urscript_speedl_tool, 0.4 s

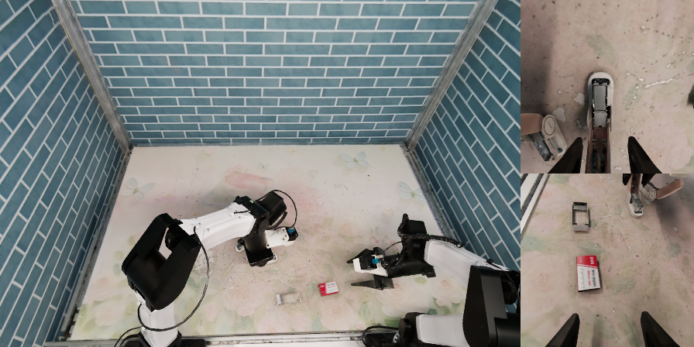R 275 817 329, -79 61 7, -6 -19 98, 56. L 12 828 379, 11 99 2, 30 -2 -95, 43. Camera 880, 1 77 64, 100 -2 0

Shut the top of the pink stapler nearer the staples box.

speedl(in_tool([0.000, 0.000, 0.000, 0.00, 0.00, 0.00]), a=5) # right
rq_move(102) # right
speedl(in_tool([-0.048, 0.002, -0.017, -0.01, 0.85, 0.00]), a=5) # left
rq_move(134) # left
